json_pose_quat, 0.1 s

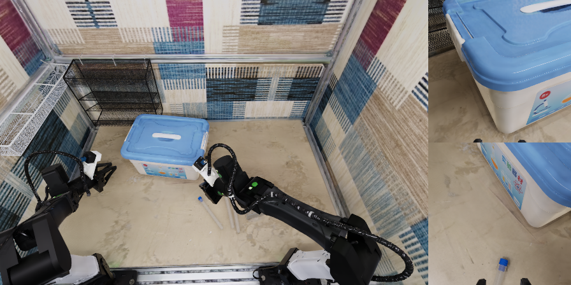R 266 -28 185, 47 59 -66, 79 -61 1, 25. L 358 327 165, 78 -54 -30, -57 -82 -2, 24. Camera -122 -53 886, 63 -2 -77, -3 -100 0
{"right": {"position": [0.266, -0.028, 0.185], "rotation": [0.176, -0.816, -0.402, -0.376], "gripper": 0.025}, "left": {"position": [0.358, 0.327, 0.165], "rotation": [0.171, 0.768, -0.247, 0.565], "gripper": 0.024}}

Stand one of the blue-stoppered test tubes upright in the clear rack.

{"right": {"position": [0.248, -0.039, 0.139], "rotation": [0.082, -0.900, -0.365, -0.225], "gripper": 0.026}, "left": {"position": [0.330, 0.277, 0.168], "rotation": [0.239, 0.747, -0.368, 0.500], "gripper": 0.025}}
